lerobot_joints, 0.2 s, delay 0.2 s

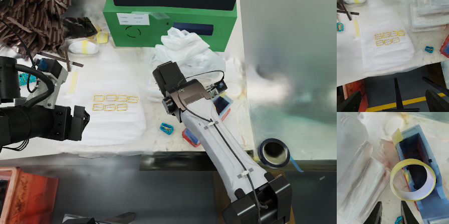R joints 35 121 111 -64 29 89, 430 -26 143, 48 -26 -84, -78 -57 -26, 28. L joints 12 77 99 -85 7 11, 271 266 309, 47 -2 -88, -2 -100 1, 91. Camera 133 12 743, 39 6 -92, 15 -99 0
{"right_j1.pos": 35.2, "right_j2.pos": 121.0, "right_j3.pos": 110.7, "right_j4.pos": -63.8, "right_j5.pos": 29.3, "right_j6.pos": 89.0, "right_grip.pos": 31, "left_j1.pos": 12.0, "left_j2.pos": 76.6, "left_j3.pos": 99.2, "left_j4.pos": -85.1, "left_j5.pos": 6.8, "left_j6.pos": 11.3, "left_grip.pos": 99}

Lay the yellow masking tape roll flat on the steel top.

{"right_j1.pos": 35.8, "right_j2.pos": 125.7, "right_j3.pos": 116.7, "right_j4.pos": -68.7, "right_j5.pos": 32.9, "right_j6.pos": 93.1, "right_grip.pos": 31, "left_j1.pos": 12.0, "left_j2.pos": 76.6, "left_j3.pos": 99.2, "left_j4.pos": -85.1, "left_j5.pos": 6.8, "left_j6.pos": 11.4, "left_grip.pos": 100}
